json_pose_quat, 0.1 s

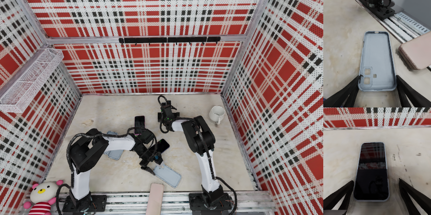R 526 -120 18, 77 0 -64, 0 -100 0, 96. L 164 -48 14, -45 -61 -65, -82 58 3, 75. Camera -119 -69 881, 64 -1 -77, -1 -100 0
{"right": {"position": [0.526, -0.120, 0.018], "rotation": [0.000, -0.905, 0.000, -0.426], "gripper": 0.096}, "left": {"position": [0.164, -0.048, 0.014], "rotation": [0.374, 0.423, -0.805, 0.181], "gripper": 0.075}}

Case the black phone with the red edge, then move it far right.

{"right": {"position": [0.527, -0.120, 0.018]}, "left": {"position": [0.166, -0.050, 0.016], "rotation": [0.371, 0.420, -0.807, 0.188], "gripper": 0.070}}
